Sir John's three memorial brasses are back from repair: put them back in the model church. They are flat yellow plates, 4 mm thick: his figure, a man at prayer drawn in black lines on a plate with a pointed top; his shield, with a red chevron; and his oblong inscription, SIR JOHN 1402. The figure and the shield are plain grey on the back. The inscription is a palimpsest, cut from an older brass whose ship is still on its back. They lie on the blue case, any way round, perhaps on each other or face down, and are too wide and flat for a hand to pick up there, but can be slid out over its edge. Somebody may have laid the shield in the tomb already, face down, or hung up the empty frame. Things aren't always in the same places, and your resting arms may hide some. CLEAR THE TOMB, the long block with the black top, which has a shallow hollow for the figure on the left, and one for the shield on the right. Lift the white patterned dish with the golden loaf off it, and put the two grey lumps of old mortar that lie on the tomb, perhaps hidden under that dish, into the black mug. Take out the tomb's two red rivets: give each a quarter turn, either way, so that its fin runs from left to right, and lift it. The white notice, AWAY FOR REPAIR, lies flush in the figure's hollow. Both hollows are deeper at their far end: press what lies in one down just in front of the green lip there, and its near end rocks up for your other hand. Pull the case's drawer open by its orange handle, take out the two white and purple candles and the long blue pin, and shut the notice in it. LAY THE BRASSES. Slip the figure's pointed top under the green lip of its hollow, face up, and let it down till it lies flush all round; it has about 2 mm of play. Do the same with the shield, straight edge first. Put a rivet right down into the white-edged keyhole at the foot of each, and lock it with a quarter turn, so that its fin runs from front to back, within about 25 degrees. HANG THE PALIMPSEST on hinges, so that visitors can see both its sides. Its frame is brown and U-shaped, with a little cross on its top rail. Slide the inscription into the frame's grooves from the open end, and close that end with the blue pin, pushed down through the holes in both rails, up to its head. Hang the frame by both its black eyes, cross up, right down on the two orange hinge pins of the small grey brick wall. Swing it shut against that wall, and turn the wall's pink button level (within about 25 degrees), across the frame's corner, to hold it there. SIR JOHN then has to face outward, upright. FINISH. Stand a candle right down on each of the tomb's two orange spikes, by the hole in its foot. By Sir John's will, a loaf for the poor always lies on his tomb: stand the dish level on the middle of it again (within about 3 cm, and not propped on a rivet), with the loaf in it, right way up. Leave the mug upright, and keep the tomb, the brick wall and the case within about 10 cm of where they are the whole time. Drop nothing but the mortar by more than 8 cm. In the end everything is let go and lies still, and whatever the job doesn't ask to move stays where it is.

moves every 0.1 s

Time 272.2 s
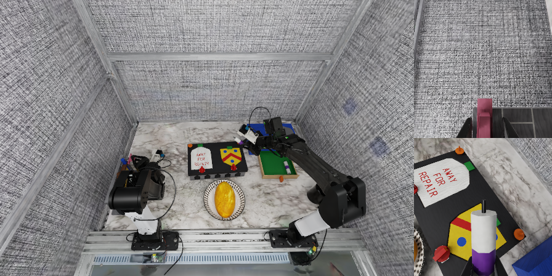C551 R543668378439568541547490588019 L408683367420502560500600497029

hold
L499498499
L499497500
L511498495
L523499491
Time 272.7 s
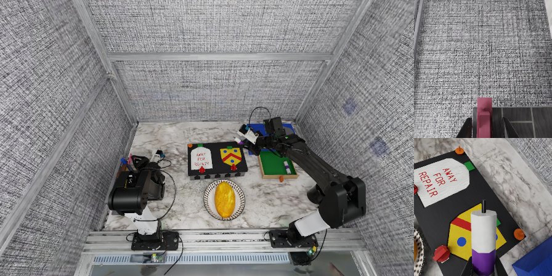C551 R543668378439568541547490588019 L410683366421502561500600496029

L531499488501500499500
L532498487502499498500
L531496496507506490509
L533496506510513483509
L537496516512520476511
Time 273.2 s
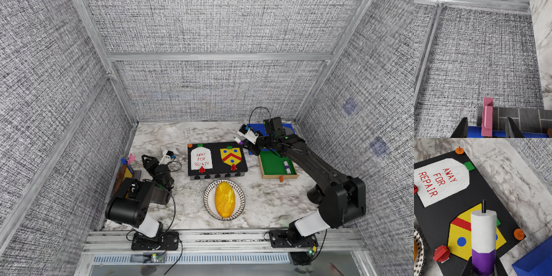C551 R543668378439568541547490588019 L424679366429503571509599505038

L543500523511526472506
L550503529508530468500
L555502531506532464500
L560500530503531461500
L562500527500531458500
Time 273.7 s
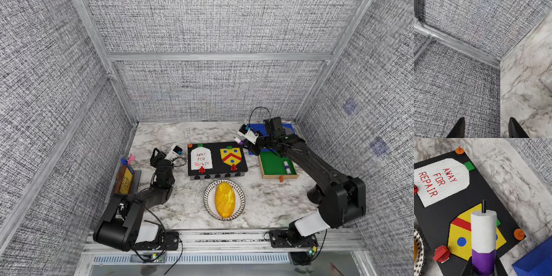C551 R543668378439568541547490588019 L442676375462513591550586509042

L564501523496530457500
L564501520493529456500
L566500516489527456500
L568497513487526455500
L569496509483524455500
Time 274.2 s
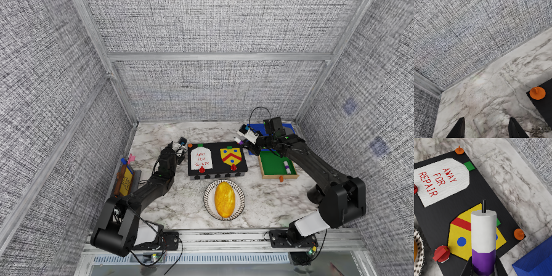C551 R543668378439568541547490588019 L464672382505527596586548483042

L568498507479523456500
L568500504475522458500
L568501501472521459500
L569499496469520460500
L570496493467520461500
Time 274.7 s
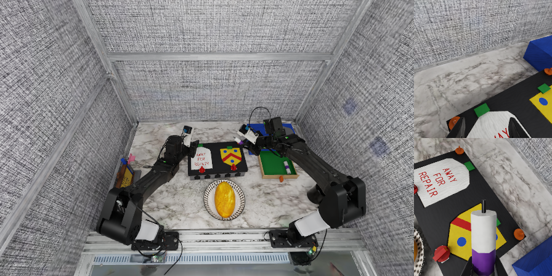C551 R543668378439568541547490588019 L487667385545536582589491455042

L570493490465519463500
L570491487463519465500
L571488482462519468500
L571485479461519470500
L570482474464519473500
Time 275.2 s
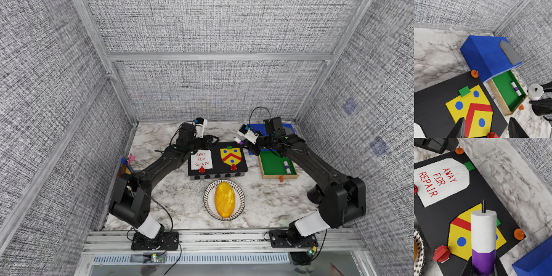C551 R543668378439568541547490588019 L513661382577537552562437453042

L569480472467519476500
L547487479476513484500
L526494489485508491500
L509500498492503496500
L504502503497501499500
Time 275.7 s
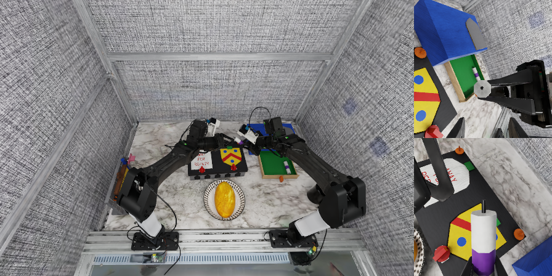C551 R543668378439568541547490588019 L528657375589532533543417463042

L503502505
L503502505
L503502505
L501501503
hold
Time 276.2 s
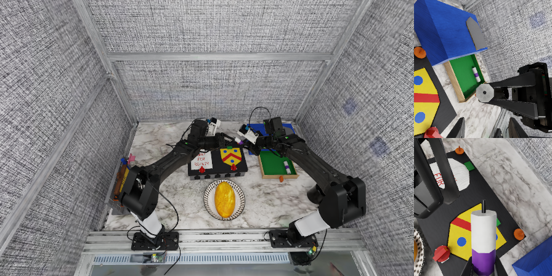C551 R543668378439568541547490588019 L529658376589532532542417464042

hold
hold
hold
hold
hold
L504501503
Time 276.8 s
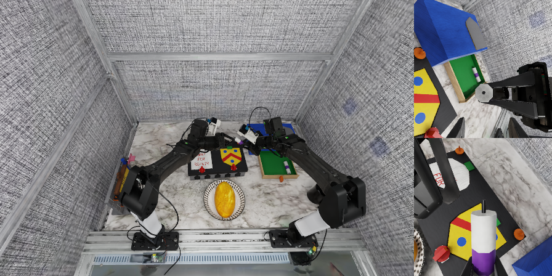C551 R543668378439568541547490588019 L529657376589532532542417463042

L509503505
L513505507
L515507507
L514506507
L515503506
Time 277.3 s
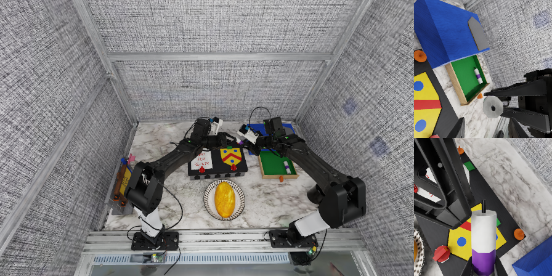C551 R543668378439568541547490588019 L532660379589533531543417464042

L513500505
L510498505
L509498505
L510499505
L512500505
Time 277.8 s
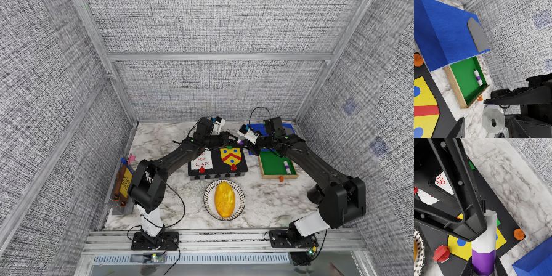C551 R543668378439568541547490588019 L534661381589533531543417463042

L511501505
L508500503
L506498503
L505497502
L505497502
L505497501
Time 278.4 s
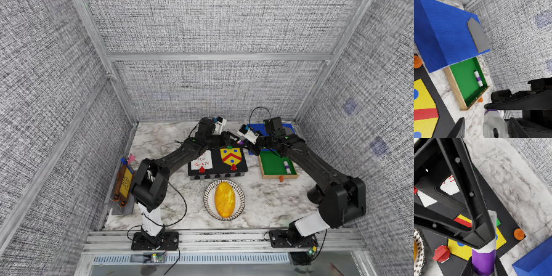C551 R543668378439568541547490588019 L536662381589533531543417464042

L505498501
L504498501
L502499501
hold
hold
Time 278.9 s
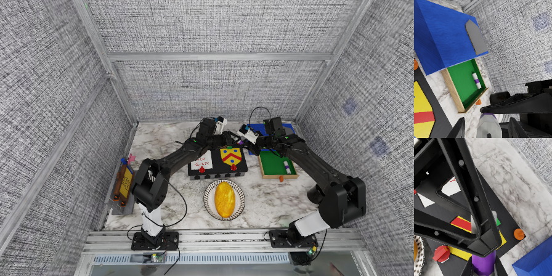C551 R543668378439568541547490588019 L537661382589532532543417463042

hold
hold
hold
L500502500499501500460
L500502500499501500460
L500501500499500500478
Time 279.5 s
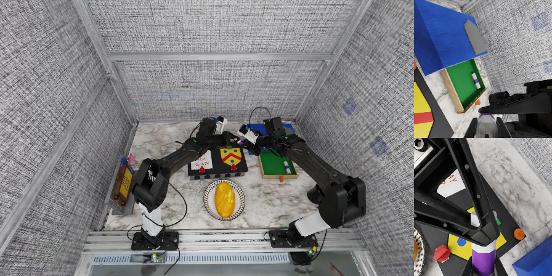C551 R543668378439568541547490588019 L537660381590531532542417463018

L499502501499500500482
L499502501499500500482
L499502500499500500482
L500502500
L500502500
L499502500
L499502500
L500502500
L500502499
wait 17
R499499500500499500516
R499499500500499500516
R499499501500499500514
L501497501
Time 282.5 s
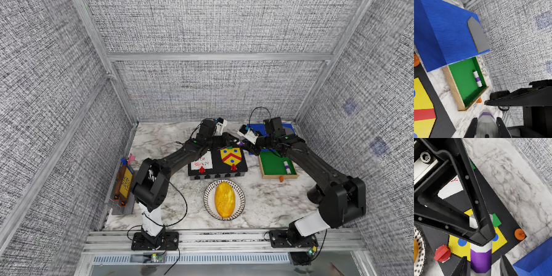C551 R543668377438568541547490588033 L537663381589533531543416465018

L501493501
L501493501
L501493502
R500503500 L501493502
R500504499 L501493501
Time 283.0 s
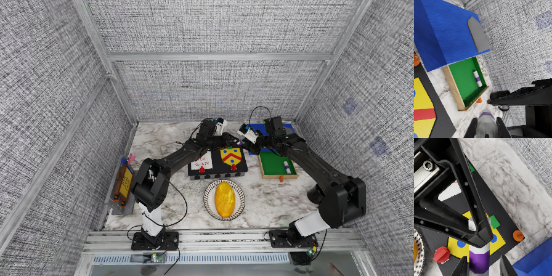C551 R542667378438567541547489588033 L537663381589533531543416465018

R501504499 L501493501
R501504499 L501494501
R501504499 L500494502
R500504499 L500495501
R500503499 L500497501
R501503500
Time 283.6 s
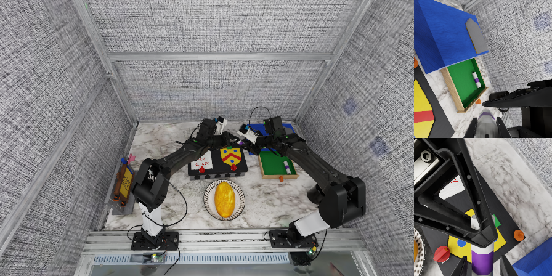C551 R542667378438567541547490588033 L537661381589532532542417464018

hold
hold
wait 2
R506493495
R513485490
R519477485
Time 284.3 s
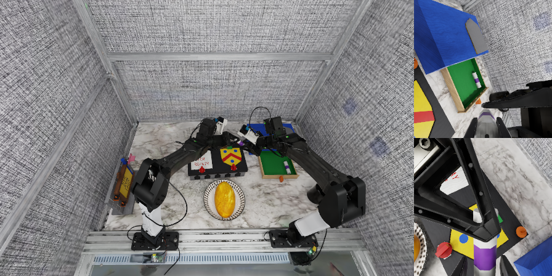C551 R544668377439569539547492588033 L537661381589532532542417464018

R522469482
R529482487499506500500
R535501493495512498500
R545523498490519497500 L486503507504495508490
R551538500486523495500 L471506515507491516490
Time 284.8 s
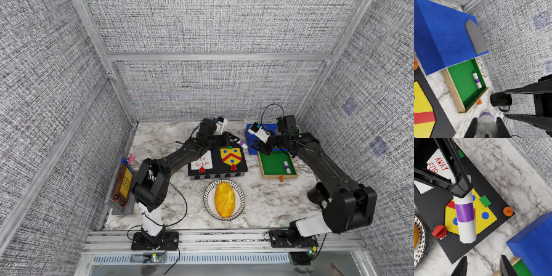C551 R557666376445572543556494582033 L536662382588533533544419462018

R559545499484528495500 L454509522510487525490
R563545499484530494500 L441509526512484530490
R567547498483532494500 L429508526512484536490
R568549496483533494500 L424508522511485539490
R568552492482533494500 L419510519509487541490
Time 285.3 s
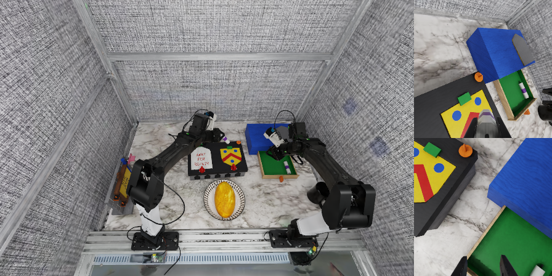C551 R582683376466583543582504557033 L517665393565555553576446463018

R567553489482533494500 L416513514506489542490
R567551487483533494500 L413514510503491541490
R567549485483533494500 L413512506501492539490
R567548482483533494500 L417512502499493535490
R566547480483533494500 L421511499499494530490
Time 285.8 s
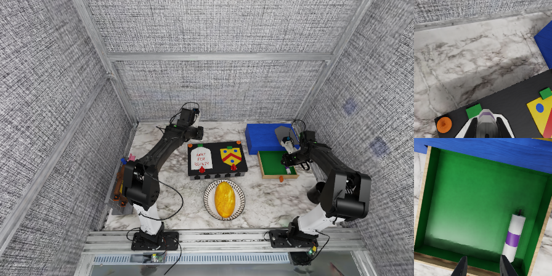C551 R608702371487594532598507518033 L488670400530573561594486471018

R546534484488524495500 L445513495498496521490
R525519489493514496500 L466514492499498513490
R510507494498507496500 L484518489498499508490
R503503496499504497500 L490520489498499504490
R502503495499503498500 L494510493
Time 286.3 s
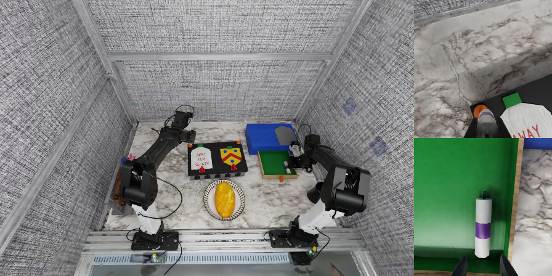C551 R617707369495596526600505502033 L477678399519578560596498472018

R501503495499502498500 L495502495
R501502496 L496497496
R501500498 L495497495
R501498500 L495498494
R500498500 L495499493
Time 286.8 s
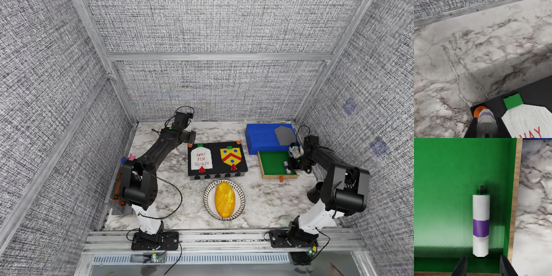C551 R617709367496597525600503501033 L477678399519577561596499472018

R500497500 L495499494
R499497500 L496498495
L498499497
L499501498
L500503498
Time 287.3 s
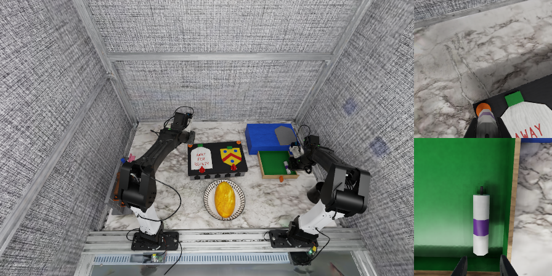C551 R617708367497597526600503501033 L476677398518577562596500473018

L500503498
L500503498
L499503499
L500502499
L500502499
hold
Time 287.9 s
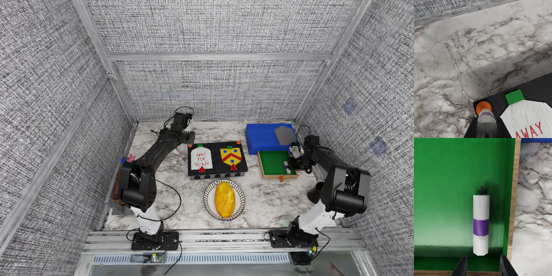C551 R617708367497597526600503501033 L476677398517577561596500473018

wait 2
L500500503
L499498505
L499498505
L500497505
L500497506
L500496506
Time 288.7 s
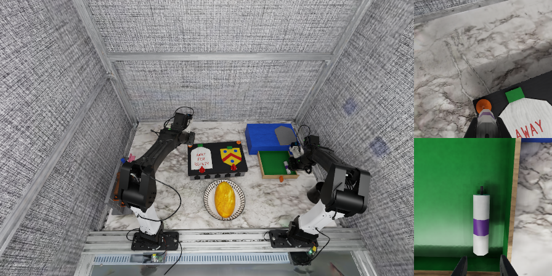C551 R617708367497597526600503501033 L476678397517578560596500473018

L501496506
L501496506
L500497506
L500501504
L500504502
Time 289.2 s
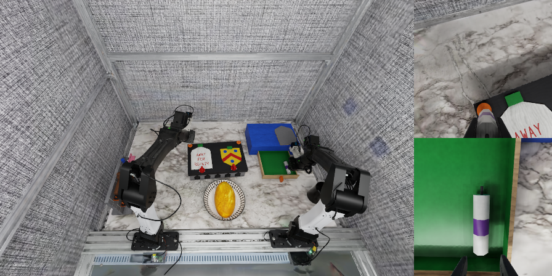C551 R617708367497597526600503501033 L476676399517577561596500473018

L500505501
L500503501
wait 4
L500502501
L500504501
L501506501
L501508502499500501490
